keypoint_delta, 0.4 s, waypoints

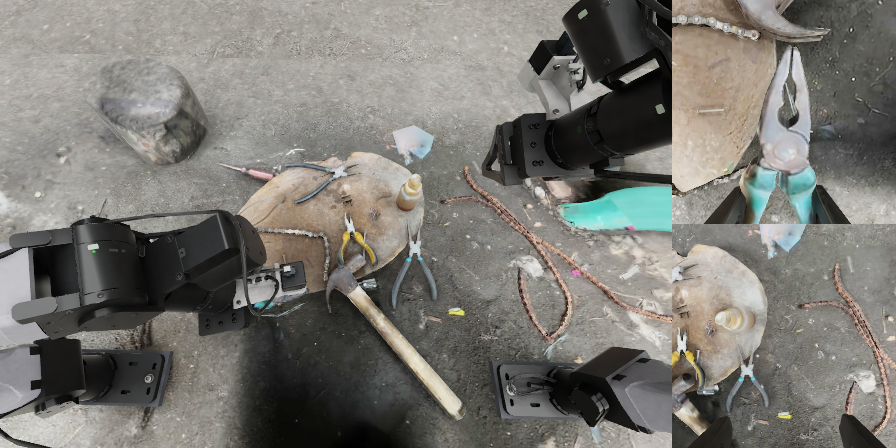R 232 334 230, -8 94 35, 99 5 9, 68. L -127 475 86, 27 96 9, 18 4 -98, 43. Camera 808, 0 92 40, 100 0 0

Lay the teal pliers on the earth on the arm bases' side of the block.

R428545512515506488486504486 L503485429526486534545490450
